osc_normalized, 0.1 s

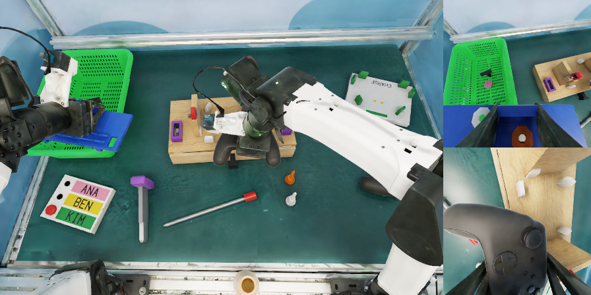R 333 -26 133, 25 15 -96, 97 -11 23, 72. L 343 317 246, 73 -14 -67, -19 -98 0, 52. Camera 2 6 708, 47 5 -88, 2 -100 -5

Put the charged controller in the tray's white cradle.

[0.009, 0.016, -0.007, 0.003, -0.003, 0.024, -0.35, 0.000, 0.000, 0.000, 0.000, 0.000, 0.000, -0.01]
